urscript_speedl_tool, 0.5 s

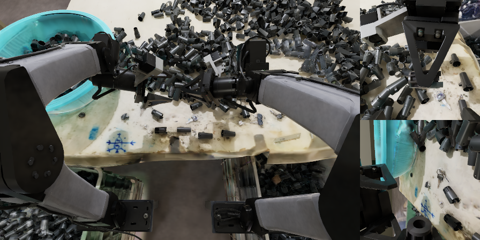R 18 413 286, -88 42 23, 44 90 5, 22. L -39 399 287, 93 35 5, 0 14 -99, 77. Camera 563, -1 91 42, 100 1 0

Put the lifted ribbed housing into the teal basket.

speedl(in_tool([0.000, -0.002, 0.000, 0.00, 0.00, 0.00]), a=5) # right
rq_move(255) # right
speedl(in_tool([0.002, 0.001, 0.000, -0.01, 0.01, 0.00]), a=5) # left
rq_move(38) # left
